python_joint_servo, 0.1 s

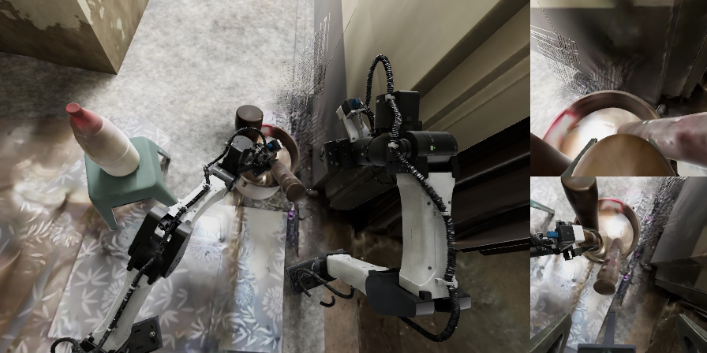R joints -13 77 98 -84 -6 -12, 272 -347 644, 46 -1 -89, 0 -100 1, 94. L joints -48 150 117 8 25 21, 409 -261 404, 23 -89 -39, -97 -19 -15, 42. Camera 82 -6 1149, 31 -25 -91, -31 -94 15
right.servo_j([-0.231, 1.337, 1.714, -1.472, -0.103, -0.206])
right.gripper.move(0.094)
left.servo_j([-0.835, 2.622, 2.038, 0.133, 0.435, 0.366])
left.gripper.move(0.042)

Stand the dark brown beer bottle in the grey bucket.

left.servo_j([-0.842, 2.662, 2.056, 0.136, 0.432, 0.358])
left.gripper.move(0.000)
